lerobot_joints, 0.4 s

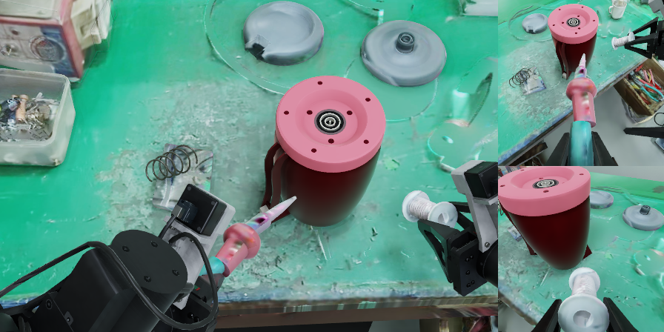R joints 2 79 36 13 -27 -14, 382 -216 136, 75 48 -45, 53 -85 -3, 41. L joints -52 70 72 -43 -13 -13, 249 55 267, 62 -43 -65, -56 -83 0, 21. Camera -2 3 855, 54 2 -84, 1 -100 -1
{"right_j1.pos": 1.7, "right_j2.pos": 79.0, "right_j3.pos": 36.4, "right_j4.pos": 12.9, "right_j5.pos": -27.1, "right_j6.pos": -13.7, "right_grip.pos": 45, "left_j1.pos": -52.5, "left_j2.pos": 70.2, "left_j3.pos": 71.6, "left_j4.pos": -43.1, "left_j5.pos": -12.9, "left_j6.pos": -12.6, "left_grip.pos": 23}

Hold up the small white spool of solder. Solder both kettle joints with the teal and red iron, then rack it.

{"right_j1.pos": 4.0, "right_j2.pos": 76.4, "right_j3.pos": 26.3, "right_j4.pos": 37.8, "right_j5.pos": -28.2, "right_j6.pos": -6.3, "right_grip.pos": 0, "left_j1.pos": -56.9, "left_j2.pos": 82.0, "left_j3.pos": 88.4, "left_j4.pos": -52.1, "left_j5.pos": -13.0, "left_j6.pos": -13.5, "left_grip.pos": 0}
